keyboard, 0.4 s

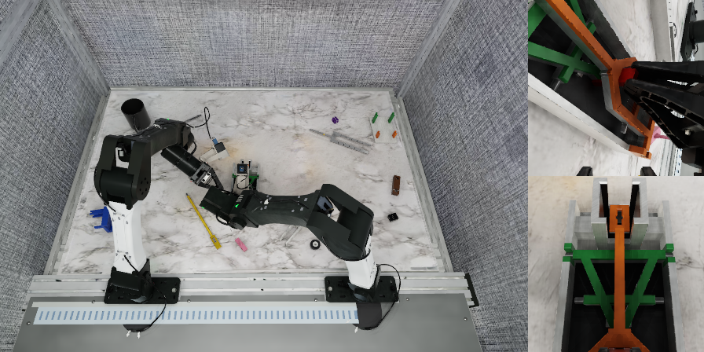R -48 868 417, 3 71 70, 100 -1 -3, 13. L -125 856 432, 75 52 -41, 29 -82 -50, 28. Camera 923, 2 87 48, 100 -2 0

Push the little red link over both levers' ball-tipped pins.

R> a1 r1 w1 e1 z25
